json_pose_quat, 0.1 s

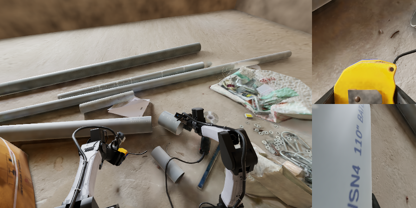R 510 -150 90, 72 32 -62, 68 -51 53, 12. L 274 251 133, 33 -25 -91, -53 -85 4, 70. Camera -65 41 861, 70 -1 -72, -6 -100 -4
{"right": {"position": [0.510, -0.150, 0.090], "rotation": [0.067, 0.753, 0.491, 0.433], "gripper": 0.012}, "left": {"position": [0.274, 0.251, 0.133], "rotation": [0.078, 0.941, -0.267, 0.195], "gripper": 0.070}}

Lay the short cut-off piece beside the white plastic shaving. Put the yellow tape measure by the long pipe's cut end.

{"right": {"position": [0.504, -0.148, 0.116], "rotation": [0.072, 0.746, 0.479, 0.457], "gripper": 0.000}, "left": {"position": [0.282, 0.252, 0.154], "rotation": [0.060, 0.941, -0.254, 0.215], "gripper": 0.029}}
